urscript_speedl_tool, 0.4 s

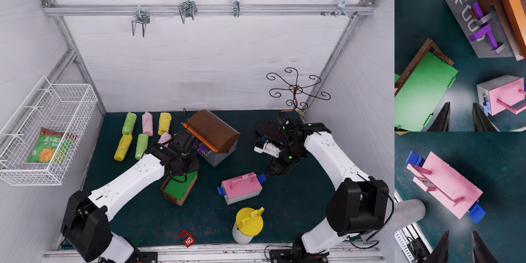R 277 718 415, -41 91 -3, 54 27 79, 28. L -24 708 430, 29 87 41, 93 -36 11, 28. Camera 875, 0 76 65, 100 0 0

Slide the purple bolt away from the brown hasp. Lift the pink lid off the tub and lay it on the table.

speedl(in_tool([0.042, -0.002, -0.014, 0.04, 0.07, -0.70]), a=5) # right
rq_move(165) # right
speedl(in_tool([0.050, 0.012, 0.026, -0.05, -0.05, 0.67]), a=5) # left
rq_move(214) # left
